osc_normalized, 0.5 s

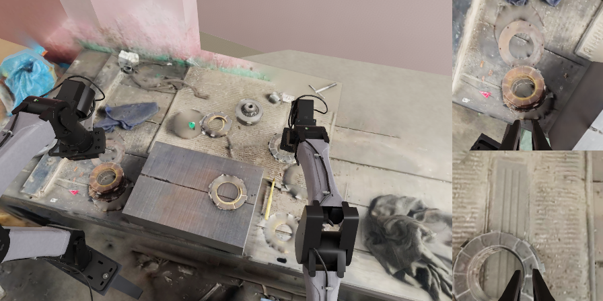R 580 -73 46, 52 5 -85, 20 -98 7, 14. L 232 392 151, 18 14 -97, 58 -81 -1, 14. Camera 8 -110 861, 47 24 -85, 45 -89 0

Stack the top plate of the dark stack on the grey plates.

[-0.002, 0.002, -0.001, 0.000, 0.000, 0.000, 0.71, -0.002, 0.002, 0.000, 0.000, 0.000, 0.000, 0.72]
